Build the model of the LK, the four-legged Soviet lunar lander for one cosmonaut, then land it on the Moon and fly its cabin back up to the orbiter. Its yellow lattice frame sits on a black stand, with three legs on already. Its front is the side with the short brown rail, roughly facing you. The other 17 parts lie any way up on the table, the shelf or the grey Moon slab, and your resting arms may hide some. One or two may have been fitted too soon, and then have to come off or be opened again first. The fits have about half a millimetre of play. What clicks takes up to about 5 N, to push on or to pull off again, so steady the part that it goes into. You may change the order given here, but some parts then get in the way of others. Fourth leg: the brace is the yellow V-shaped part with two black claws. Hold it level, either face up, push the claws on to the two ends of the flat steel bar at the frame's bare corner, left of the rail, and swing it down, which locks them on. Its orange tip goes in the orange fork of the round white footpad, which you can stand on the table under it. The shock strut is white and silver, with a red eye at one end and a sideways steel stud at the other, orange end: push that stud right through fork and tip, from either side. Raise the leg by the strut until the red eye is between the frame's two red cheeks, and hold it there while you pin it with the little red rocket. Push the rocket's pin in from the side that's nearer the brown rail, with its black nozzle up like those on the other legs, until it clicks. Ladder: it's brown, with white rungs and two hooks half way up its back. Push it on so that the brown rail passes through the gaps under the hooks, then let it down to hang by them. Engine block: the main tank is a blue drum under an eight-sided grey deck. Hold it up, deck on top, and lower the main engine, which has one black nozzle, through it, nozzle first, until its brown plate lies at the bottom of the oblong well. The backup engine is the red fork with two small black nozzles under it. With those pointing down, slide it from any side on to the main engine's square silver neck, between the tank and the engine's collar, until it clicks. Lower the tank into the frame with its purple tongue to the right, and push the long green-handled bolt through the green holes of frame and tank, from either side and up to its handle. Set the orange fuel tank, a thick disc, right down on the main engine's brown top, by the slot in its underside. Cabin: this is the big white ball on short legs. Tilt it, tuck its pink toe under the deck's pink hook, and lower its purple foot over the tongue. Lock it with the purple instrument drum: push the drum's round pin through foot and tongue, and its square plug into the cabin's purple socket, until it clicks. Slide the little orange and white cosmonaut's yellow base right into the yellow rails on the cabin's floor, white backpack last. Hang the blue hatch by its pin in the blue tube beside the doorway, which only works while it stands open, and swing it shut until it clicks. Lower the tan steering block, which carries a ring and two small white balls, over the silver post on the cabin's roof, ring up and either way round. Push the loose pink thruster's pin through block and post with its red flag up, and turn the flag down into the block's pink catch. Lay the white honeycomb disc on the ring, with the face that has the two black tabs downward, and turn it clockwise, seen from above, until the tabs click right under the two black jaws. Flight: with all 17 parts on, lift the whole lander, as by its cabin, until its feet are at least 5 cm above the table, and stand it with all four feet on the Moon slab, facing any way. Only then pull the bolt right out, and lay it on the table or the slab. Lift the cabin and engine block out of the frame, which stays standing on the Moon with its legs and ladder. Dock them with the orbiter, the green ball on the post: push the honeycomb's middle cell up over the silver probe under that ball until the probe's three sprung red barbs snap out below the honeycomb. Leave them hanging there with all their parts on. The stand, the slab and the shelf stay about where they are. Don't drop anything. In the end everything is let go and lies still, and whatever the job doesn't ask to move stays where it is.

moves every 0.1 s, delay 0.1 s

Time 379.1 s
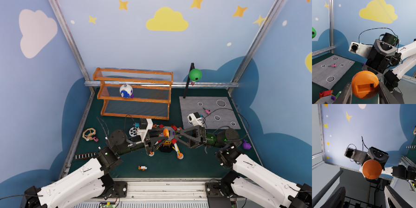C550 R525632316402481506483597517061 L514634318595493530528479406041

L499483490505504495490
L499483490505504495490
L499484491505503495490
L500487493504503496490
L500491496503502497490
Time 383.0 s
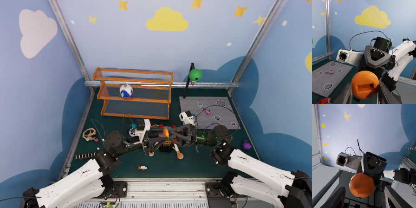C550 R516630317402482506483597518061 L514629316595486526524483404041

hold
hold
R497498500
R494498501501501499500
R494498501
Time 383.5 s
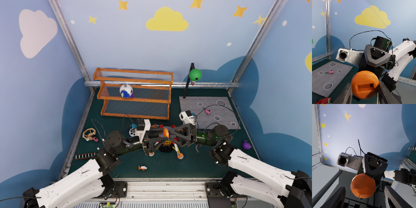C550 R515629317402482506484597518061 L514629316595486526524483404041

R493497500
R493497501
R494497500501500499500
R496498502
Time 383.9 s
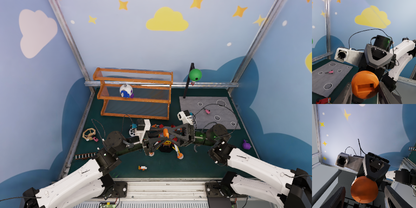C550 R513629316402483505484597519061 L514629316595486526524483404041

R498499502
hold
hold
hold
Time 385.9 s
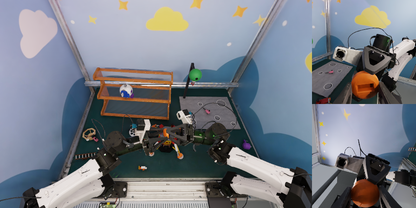C550 R513628317401484505485597520041 L514629316595486526524483404044

L501500500500500500515
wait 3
L500501501499500501500
L500502500
L497503498499501501500
L493505496498502502500
L486507493498502502500
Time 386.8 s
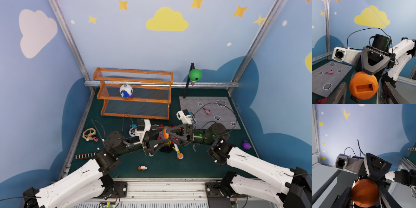C550 R513629317401484505485597519041 L514629315596486525523483404059

L481513492496503503500
L478514493496502503500
L481517495495502504500
L486519497494502504500
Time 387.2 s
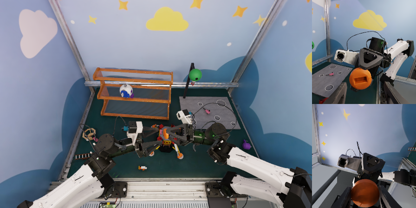C550 R513629317401484505485597519041 L506627312595483524522487403059

L489519497494502504500
L491518497494501503500
L495515498494501503500
L495514500494501503500
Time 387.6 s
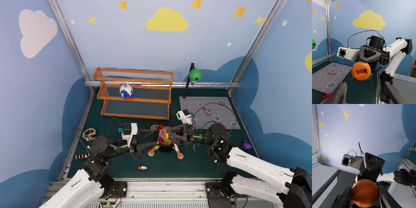C550 R513629317401484505485597519041 L502628311596484524522487403059

L494514502494500503500
L491513503495499502500
L492512501496499501500
L495513501495500502500
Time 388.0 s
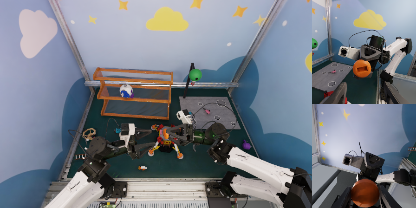C550 R513629317401484505485597519041 L500628311595484525523487404059

L498513501495500502500
L500512501494500502500
L500511502495500502500
L500512502495500502500
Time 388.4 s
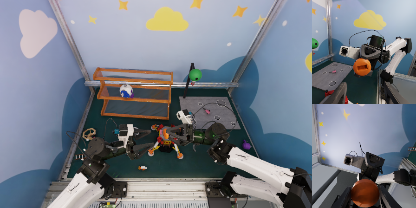C550 R513629317401484505485597519041 L500628311595484525523487404059

L500511502495500502500
L500512502495500502500
L500512502495500502500
L500511502495500502500
L500511502495500502500
L500512502495500502500
L500511503495500502500
L500511503495500502500
L500511503495499502500
L500511503495499502500
L500511503495499502500
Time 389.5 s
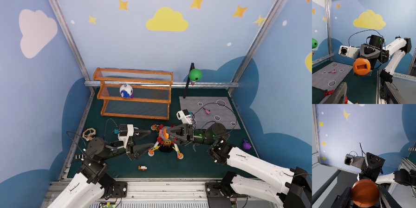C550 R513629317401484505485597520041 L500629311596484524523487403059

L500511503495499502500
L500511503495499502500
R499515501500499492490 L500526506485499506500
R498531501500498484490 L501541510475498510500
R500539505501498477490 L501554513466498514500
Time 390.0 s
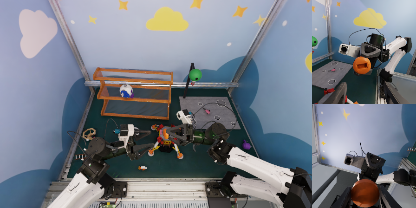C550 R512630317401487505489597520041 L500632311596488525523482404059

R503542508502498474490 L500560515461497516500
R507541512504499472490 L500565519457495519500
R509543512504499470490 L499565519455495519500
R510548513503499467490 L499563518454495519500
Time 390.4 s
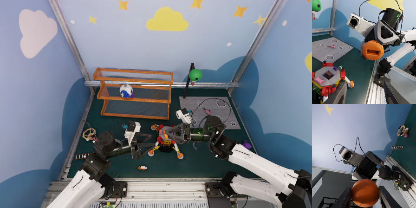C550 R513637321401509506510596527041 L501648317595515528532454417059

R512552513503500464490 L497563517453494519500
R516556516503500460490 L498561516454494519500
R521558518504502457490 L498559515455494518500
R524559523506502453490 L498552515460495516500
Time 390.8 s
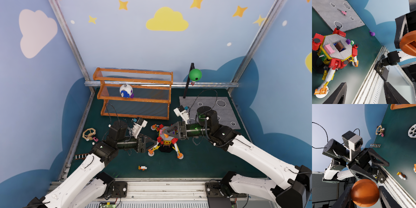C550 R514646327408539509540586533041 L502667325587546521549431446059

R527559524507502450490 L498545514464495514500
R528558526507502447490 L498531509473497510500
R530557525507502446490 L499519506481498506500
R527555522507501446490 L498509500488498503500
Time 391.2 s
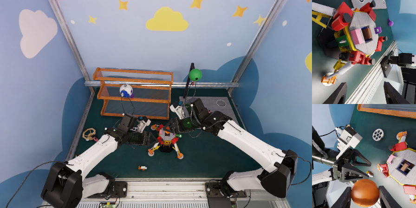C550 R517658338434573518573556539041 L502680331578562508561427469059

R526552521506501448490 L498504497491499501500
R521547519505501454490 L497501495493499500500
R518542517504501460490 L497500496494499500500
R516535511502500469490 L497501496494499500500
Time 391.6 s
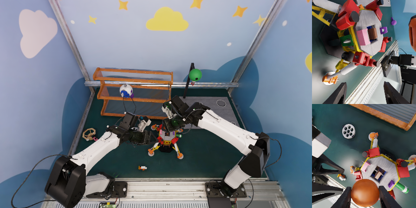C550 R518670346469592524589518543041 L502681331578563507562427472059

R513529505500500476490 L498500496495499500500
R514520500499500483490 L498500496495499500500
R513513496498501488490 L498500497495499500500
R513509495497501491490 L498500497495499500500
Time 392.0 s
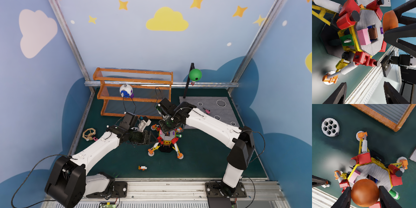C550 R518676349483595527590504544041 L502681331577563506562427472059

R511508495497501493490 L498500496495499500500
R510509494496501494490 L498500497495499500500
R510510494496501494490 L498500497495499500500
R510510493496501494490 L498500497495499500500
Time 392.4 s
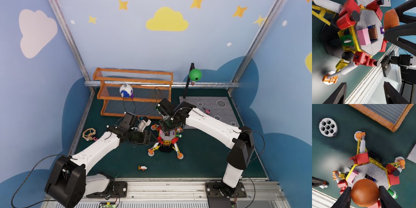C550 R519675349484595527590503544041 L502681331577563507562427472059

R510510494496501494490 L498500496495499500500
R510510494496501494490 L498500496495499500500
R510510493496501494490 L498500497495499500500
R510510493496501494490 L498500497496499500500
R510510493496501494490 L499500498496499499500
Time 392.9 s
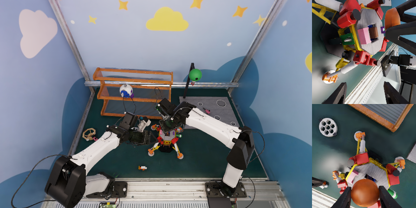C550 R519675349484595528590503544041 L502681331577563506562427473059

R510510493496501494490 L499500498496500499500
R510510493496501494490 L499501498497500500500
R509509494496501495490 L499501498497500500500
R507509495497500496490 L499501497
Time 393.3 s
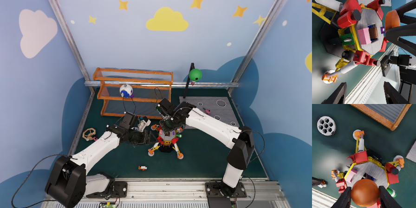C550 R520676348486595526590501543041 L502681331577563506562426474059

R505507497497500497490 L499500497
R503506497498500498490 L499501497
R503506497498500498490 L499501497
R503505498 L499501497497500500500
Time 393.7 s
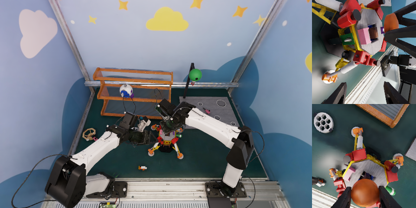C550 R521676348487596525590500543041 L502681331577563506562426474059

R503505498 L499500497
R503505498 L499501498
R503505498 L499501497
R502505498 L499501497
R502505498 L499501497
R502505498 L499500498
R502505498 L499500497
R502504498 L499500498
R502504499 L499501498
R502504499
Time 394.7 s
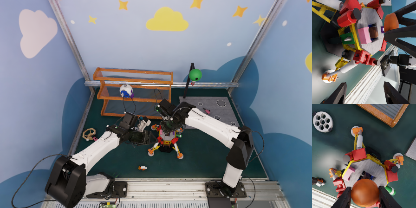C550 R521677348488596525590500543041 L502681331577563505562426474059

R502504499
R502503499
R502503499
R502503499
R502503499
R502503499
R501503499
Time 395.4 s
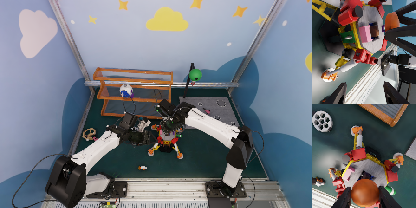C550 R521677348488596525590500543041 L502682330577563504562426475059

R501502499
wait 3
R500504500500501500490
R499507501
R498506502501502501490
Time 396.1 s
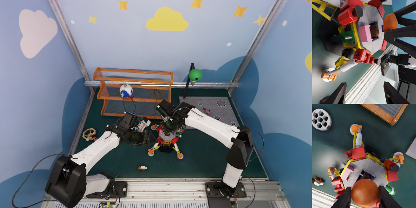C550 R522679347490597523590499543041 L502681330577563504562425475059

R497505502502502502490
R497505502502502502490
R497505502502502502490
R496500502502502502490
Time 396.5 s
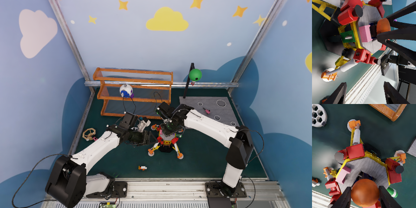C550 R522682347491597522590498543041 L502681330577563504562425475059

R495497503503502503490
R496496502502502502490
R496496502502502502490
R497496502502502502490
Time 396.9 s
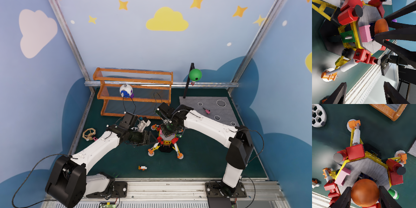C550 R522682347491597523590499543041 L502681330577563504562425475059

R497496502502501502490
R497496502502501502490
R497496502502501502490
R497496502502501502490
R497496502502501502490
R497496502502501502490
R498496501
R499497501
R499497500
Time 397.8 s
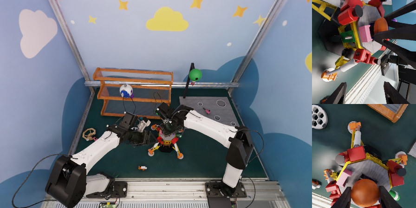C550 R521682347490597524590499543041 L502681330577563504562425475059

R500496500
R500496500
R500496500
R500496500
R500496500
R500496500
R500496500
R500496500
R500497500
R500497500
R500497500
R500498500
R500498500
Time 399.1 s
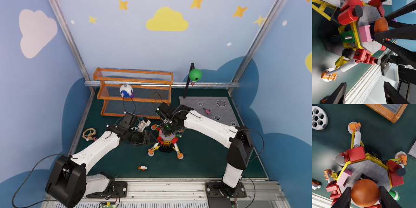C550 R521682347490596525591499542041 L502681330577563504562425475059

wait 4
R499502501
R498504501501501501490
R499507501
R499509500
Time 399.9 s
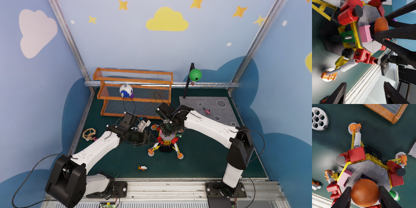C550 R521683347489596525591499542041 L502681330577563504562425475059

R499505501
R499502500
R500500500
hold
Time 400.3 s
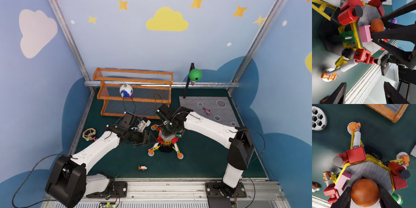C550 R521684347489596526591499541041 L502681330577563504562425475059

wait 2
R500501500499500500514
R500501500499500500511
R500501500499500500509
hold
